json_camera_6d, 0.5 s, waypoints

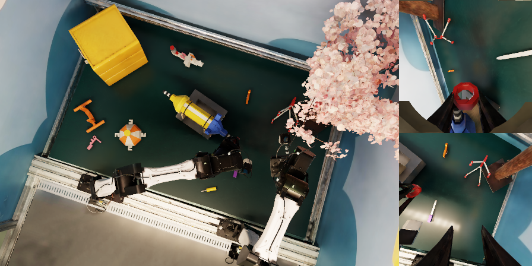R 300 90 1185, 9 -29 95, 99 -7 -12, 48. L 135 39 1300, 47 -45 76, -41 65 63, 42. Camera 1404, 0 -13 -99
{"right": {"position": [0.300, 0.090, 1.185], "rotation": [-0.098, -0.956, -0.277, 0.991, -0.068, -0.116], "gripper": 0.048}, "left": {"position": [0.135, 0.039, 1.300], "rotation": [0.784, 0.608, -0.121, -0.410, 0.655, 0.635], "gripper": 0.042}}

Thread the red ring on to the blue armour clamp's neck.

{"right": {"position": [0.300, 0.090, 1.185], "rotation": [-0.100, -0.956, -0.276, 0.991, -0.070, -0.117], "gripper": 0.049}, "left": {"position": [0.108, 0.018, 1.296], "rotation": [0.812, 0.579, -0.073, -0.414, 0.660, 0.627], "gripper": 0.000}}
